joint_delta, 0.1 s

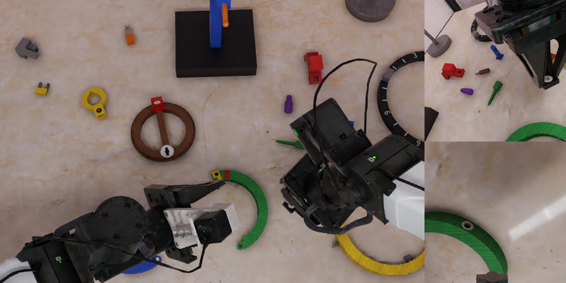R joints 35 80 50 -46 -9 79, 210 -130 92, 11 27 -96, -68 -68 -27, 19. L joints -60 70 24 26 -1 30, 192 -11 163, 50 -80 -34, -82 -31 -48, 34. Camera -6 -1 845, 39 0 -92, 0 -100 0

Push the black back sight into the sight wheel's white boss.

R488470535528452588487 L499484493525475492500
